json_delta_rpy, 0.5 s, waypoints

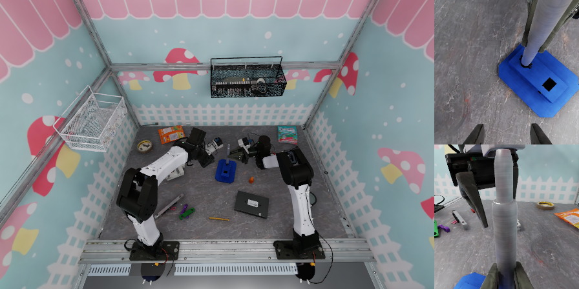R 417 -23 119, -14 99 0, 99 14 3, 16. L 390 72 130, 37 -45 -81, -84 -53 -9, 43. Camera -125 46 876, 63 -1 -78, -1 -100 0

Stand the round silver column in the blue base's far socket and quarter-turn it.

{"right": {"position": {"x": 0.0, "y": 0.0, "z": -3.2}, "rotation": {"roll": -0.2, "pitch": 1.1, "yaw": 0.0}, "grip": 0.00}, "left": {"position": {"x": -0.1, "y": -0.1, "z": 0.0}, "rotation": {"roll": -0.1, "pitch": 0.0, "yaw": 0.0}}}
